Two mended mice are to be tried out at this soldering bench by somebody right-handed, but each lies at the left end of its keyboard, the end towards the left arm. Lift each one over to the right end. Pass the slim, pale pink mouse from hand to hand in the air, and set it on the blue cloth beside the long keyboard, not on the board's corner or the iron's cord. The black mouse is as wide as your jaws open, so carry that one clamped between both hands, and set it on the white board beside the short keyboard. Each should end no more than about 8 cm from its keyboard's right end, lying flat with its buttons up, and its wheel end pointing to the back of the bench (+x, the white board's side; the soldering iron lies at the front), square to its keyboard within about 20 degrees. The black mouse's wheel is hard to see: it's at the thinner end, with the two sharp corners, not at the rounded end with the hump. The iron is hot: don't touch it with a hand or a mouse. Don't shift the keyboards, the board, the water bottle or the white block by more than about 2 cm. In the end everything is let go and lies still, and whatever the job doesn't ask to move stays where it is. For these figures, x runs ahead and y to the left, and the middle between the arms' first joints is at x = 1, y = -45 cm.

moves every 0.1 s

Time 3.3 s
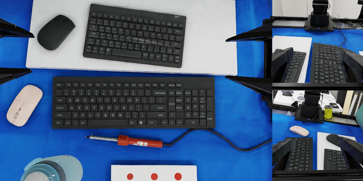C578 R550625292400501500500484599062 L465625293600501502502499400061

R498502499501500498500 L499504500498500502500
R496504498503499495500 L497507499497500504500
R490507495506498490500 L494515499493500509500
R484508494509497486500 L491522498490500514500
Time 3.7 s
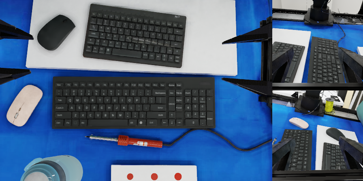C578 R549628292401510499497478597062 L464628293600508502503493400061

R481509492510495484500 L489527498488499517500
R480510492510495483500 L489528497488499518500
R480509492511494483500 L489526496488498518500
R480509492512493482500 L490524497488497518500
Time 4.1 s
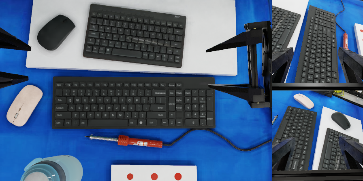C578 R544634290406533496485467593062 L459640292595531501508478403061

R480508492512493483500 L491520497488496517500
R481507492511492484500 L493515497488496516500
R482507492511492484500 L494514497489496516500
R482506492511492485500 L494515498489495517500
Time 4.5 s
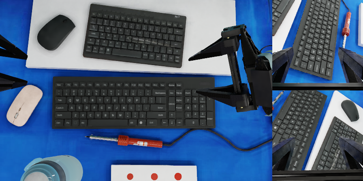C578 R538639288416554494468458585062 L455648291587550499519466408061

R482505492512491486500 L494514498489494518500
R482505493513490486500 L494514499489493518500
R482505493512490486500 L495513499490493518500
R482504492512490486500 L495513500490493518500
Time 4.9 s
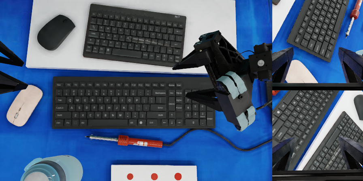C578 R533643286429570495449454572062 L452654290573568497534460415061

R482504492512489486500 L495512500491493518500
R482504493512489486500 L495512500491492518500
R483504493511489487500 L496511499492492518500
R482503493511489487500 L497511499492492519500
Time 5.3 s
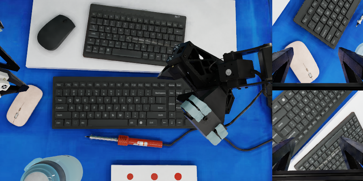C578 R528648284445583498431455557062 L449660290555583495551461423061

R482504492511489487500 L497511500492492519500
R482503492511489487500 L498510500492492519500
R482503492511488487500 L498510500493492519500
R483503493511488487500 L499509500493492519500
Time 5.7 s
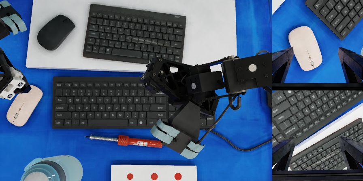C578 R522652282462592503416463539062 L447665289534594491567469432061

R482503493511488487500 L499509500494492519500
R482503493511488487500 L500510500494491519500
R482503493510488486500 L500509500494491519500
R482503493510488486500 L500509500494491518500
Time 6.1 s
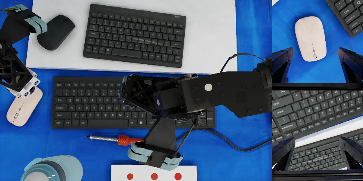C578 R517657280479597512405477521062 L446670289512598486579482442061

R484505494510489486500 L501509501494491519500
R485505494509490487500 L502508500494492518500
R490499496506493492500 L502504501496495512500
R494495498504496495500 L503505501498497506500
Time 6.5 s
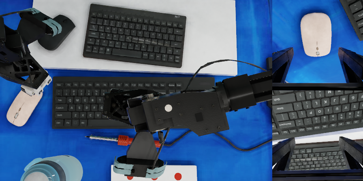C578 R513662279494598520401492509062 L446674289493598480586495449061

R496493499503497497500 L503507501499498503500
R497494498503497497500 L503508501499498502500
R497493498502497498500 L503507501
R497492498501497499500 L502506501499498501500
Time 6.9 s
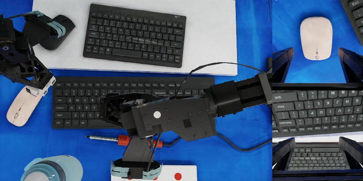C578 R512664279500597523400499505062 L446677289490597479587498450061

R497491499501497499500 L501506501
R497491499501498499500 L501506501499498502500
R497491499502498499500 L500507500
R497490498 L500504500
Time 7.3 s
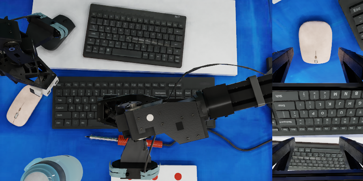C578 R512665279504597525400503503062 L447680289489597478588499452061

R498489498
R498487499
R498486499 L498498500
R498486499 L499498501
R497486499
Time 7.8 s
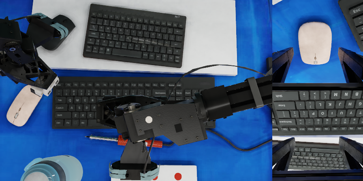C578 R512665279504597526400503502062 L447680289489597477588499452061

R498487499
R499490499
R499491500
R500494500
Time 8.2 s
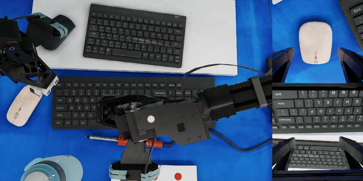C578 R511663278502597526400502502062 L446680289489597477588499452061

R500497500
hold
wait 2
L499501498
L498503496
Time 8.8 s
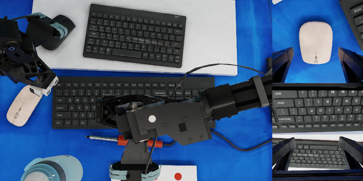C578 R511662278502597526400501502062 L446680289489597477588499452061

L495506492
L494508489
L495506490
L496507491
